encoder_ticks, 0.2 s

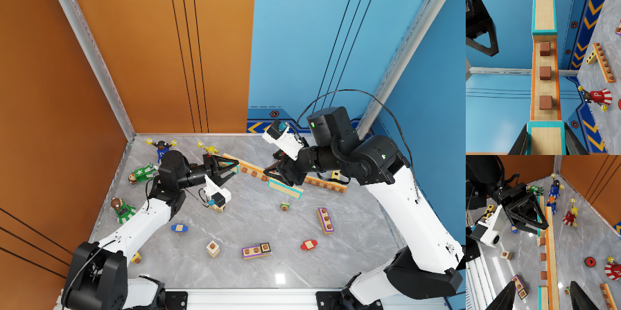R joints 39 88 120 -74 -15 -15, 257 -42 395, 39 64 -66, 86 -51 2, 58. L joints -18 77 49 28 56 88, 312 56 312, 28 -96 0, -4 -1 -100, 32. Camera -122 63 883, 64 0 -77, 0 -100 0
2489,3048,3408,1209,1880,1878,58,1842,2921,2605,2364,2682,3046,32

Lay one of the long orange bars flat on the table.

2485,3063,3405,1190,1886,1873,59,1817,2956,2611,2302,2646,2963,0
